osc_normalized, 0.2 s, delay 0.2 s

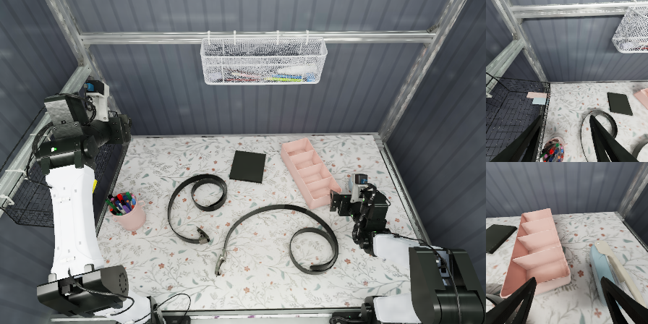R 384 -308 97, 91 3 -42, 1 -100 -4, 94. L 426 380 408, 88 0 -48, -1 -100 -3, 67. Camera -111 44 898, 62 0 -78, -1 -100 -1

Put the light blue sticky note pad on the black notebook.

[0.000, 0.000, 0.000, 0.000, 0.000, 0.000, -1.00, -0.014, 0.253, -0.034, 0.102, 0.046, 0.008, -0.41]
